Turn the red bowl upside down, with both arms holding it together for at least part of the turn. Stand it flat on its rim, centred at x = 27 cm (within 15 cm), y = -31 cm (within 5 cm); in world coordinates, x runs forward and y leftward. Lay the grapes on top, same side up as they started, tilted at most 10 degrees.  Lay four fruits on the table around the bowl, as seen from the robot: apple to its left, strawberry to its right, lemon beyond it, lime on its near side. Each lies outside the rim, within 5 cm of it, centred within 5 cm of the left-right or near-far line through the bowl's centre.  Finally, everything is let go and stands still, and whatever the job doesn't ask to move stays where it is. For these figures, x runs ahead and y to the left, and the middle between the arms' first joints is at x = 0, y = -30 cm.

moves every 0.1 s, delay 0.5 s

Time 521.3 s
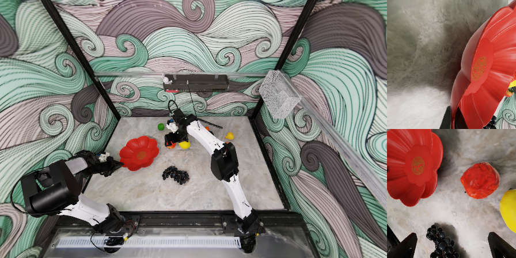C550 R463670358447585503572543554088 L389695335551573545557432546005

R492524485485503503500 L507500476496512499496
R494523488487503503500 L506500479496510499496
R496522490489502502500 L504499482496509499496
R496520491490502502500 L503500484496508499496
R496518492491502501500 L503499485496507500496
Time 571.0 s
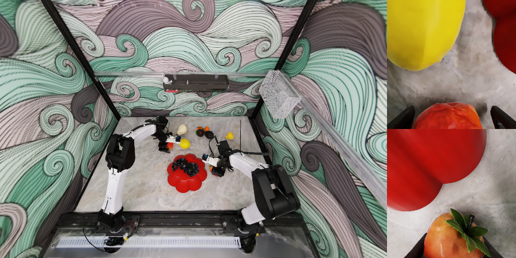C550 R530700331474595516545498589055 L458701374533594500488505401093

hold
hold
hold
hold
L500490500
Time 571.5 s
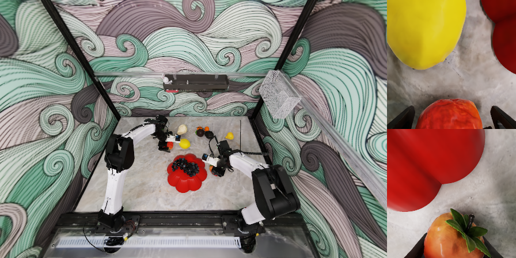C550 R530699331474595516545497589055 L459699374534594502488506401093

L500480500
L494471501
L488465501499500501500
L483474500
L479485499497501501500
L481505498496500502500
L487516498496501501500
L494519498497501501500
L499523498497501501500
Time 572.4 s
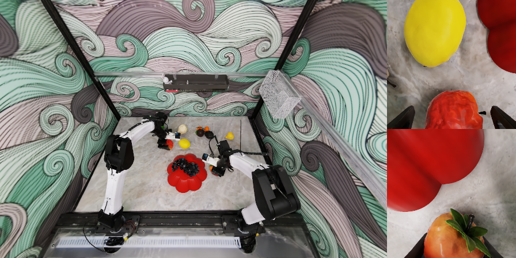C550 R530699331474595516545497589055 L459690376534594502488507401093

L500526498497501501500
L501526499
L501527499
L501527499497500501500
L501529498497500501500
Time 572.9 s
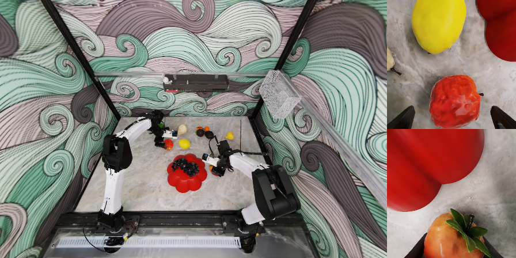C550 R530699331474595516545497589055 L454690376533594501488505401093

L502530497496501501500
L501528497496501501500
L502524497496501501500
L501523496496500501500
L500523495495500501500
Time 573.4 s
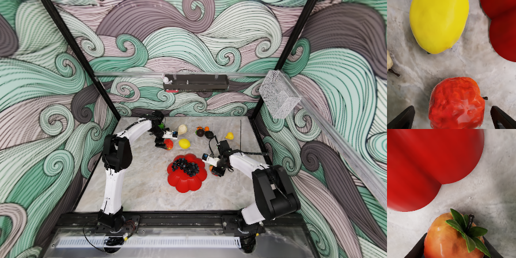C550 R530699331474595516545497589055 L455692376533594503488507401093

L500522495495500501500
L500521495495500501500
L500519496496500501500
L500512497497500501500
L501505498
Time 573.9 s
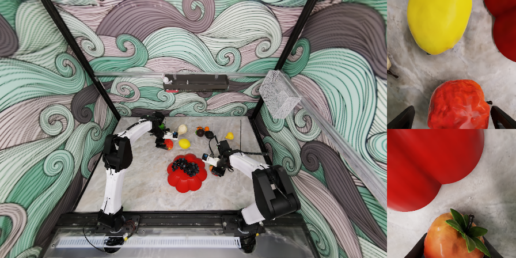C550 R530699331474595516545497589055 L455694377534594503488508401093

hold
L501498500
L500498500
L499498501
L499498501
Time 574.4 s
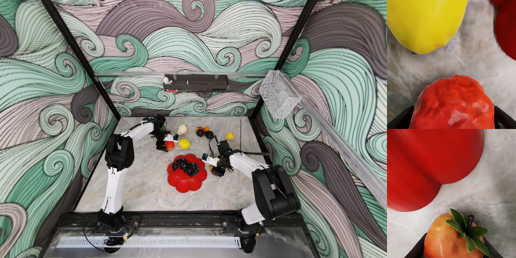C550 R530699331474595516545497589055 L455700375532595499488503401093

L499498501
L499498501
L499498501
L499498501
L500498501
L500498501500500500495
L500498501501500500495
L500498502501500500491
L500499501500500500491
L499498500500500500491
L500499500500500500491
L500500499500500500491
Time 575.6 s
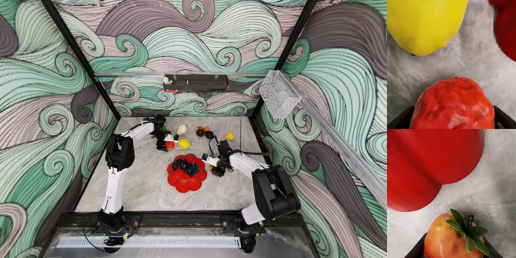C550 R530699331474595516545497589055 L455699376532595499488503401089

L500499499500500500491
L498492496500500500491
L496485492500500500491
L492479479500500500491
L489474467500501500491
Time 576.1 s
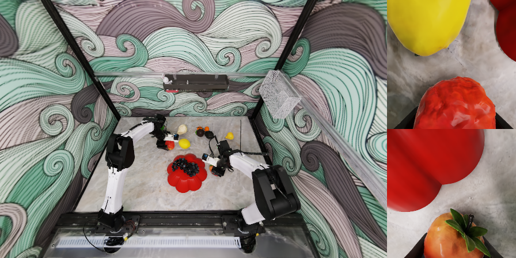C550 R530699331474595516545497589055 L455699376533595500488504401072

L491475473502501499495
L492477475504501499495
L492484472504501499495
L491489470503501499506
L490489469504501499500
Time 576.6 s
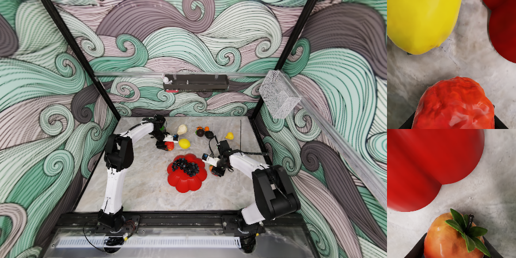C550 R530699331474595516545497589055 L453698370531595496488500401068

L491490470505501498500
L490491468505501498500
L490493467505501498500
L490495467505501498500
L491497471505501498500
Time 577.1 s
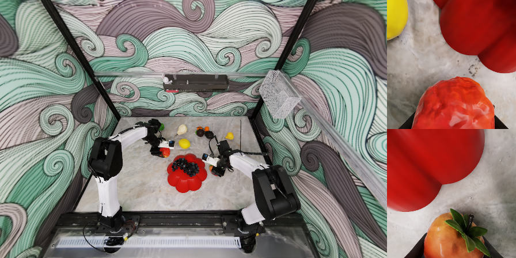C550 R530699331474595516545497589055 L449693356531595495488499401068

L492500476505501498500
L494503482505501498500
L495504485505501498500
L496503490504501498500
L498503495504501498500
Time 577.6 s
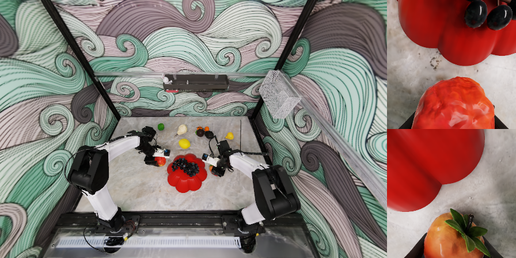C550 R530699331474595516545497589055 L444693340531595495488498401068

L499504499504501498500
L499505500504501498500
L499505500504501499500
L499505500504501499500
L499506500503501499500
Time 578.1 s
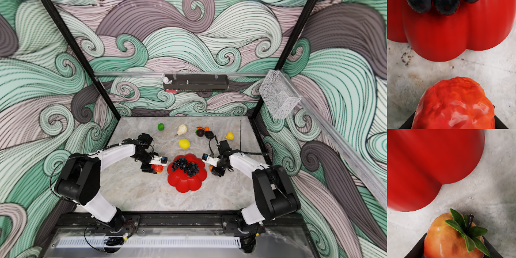C550 R530699331474595516545497589055 L442696333531595496488499401068

L499505499503501499500
L499503500503501499500
hold
hold
hold
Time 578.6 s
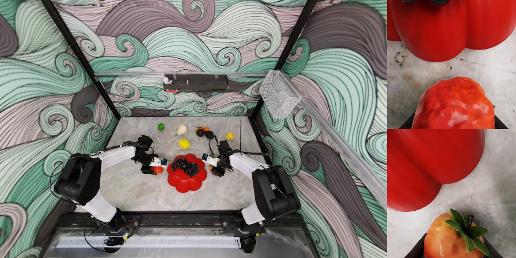C550 R530699331474595516545497589055 L442699332532595497488501401068

hold
hold
hold
hold
hold
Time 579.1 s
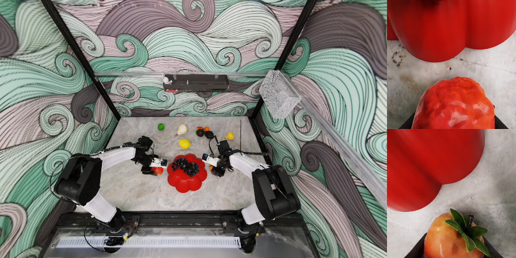C550 R530699331474595516545498589055 L442699332532595497488501401068

hold
hold
R500500500500500500539 L499500500500500500526
R501500500500500500539 L499500500500500500526
R501499500500500500522 L500499500500500500515
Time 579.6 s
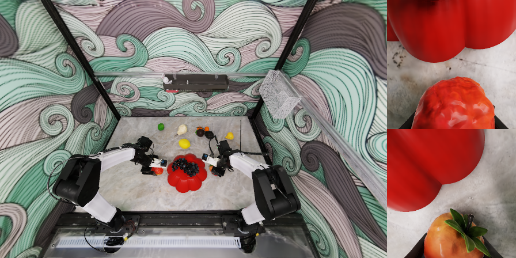C550 R530699331474595516545497589055 L442700332533595499487503401068

hold
L497489500
L494480500
R501496500 L490466502500499500500
R502492499 L488455504500498500500
